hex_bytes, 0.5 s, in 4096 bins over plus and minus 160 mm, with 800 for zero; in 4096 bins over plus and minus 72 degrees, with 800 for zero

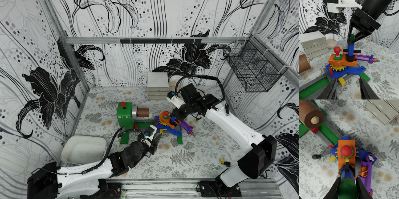R 142 659 455, -36 86 37, 73 1 69, 27. L 35 666 336, 62 17 77, 78 -1 -63, 35. Camera 884, 0 77 64, 100 0 0

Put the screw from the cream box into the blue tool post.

82F94981A96D7FD5A5B9C7FF80D7FC7FC8017FDA2B
